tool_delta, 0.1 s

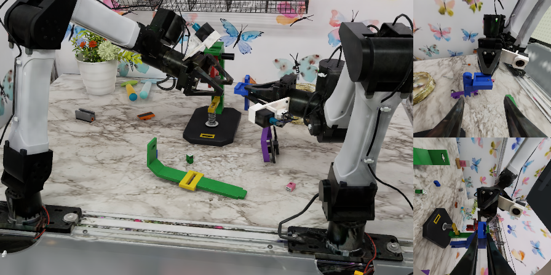R 95 423 975, -87 -2 48, 2 -100 0, 14. L 36 420 1011, 89 29 -35, -37 0 -93, 61. Camera 617, 0 48 88, 100 0 0

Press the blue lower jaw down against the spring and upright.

R500500500500500500486 L499500503500500500501
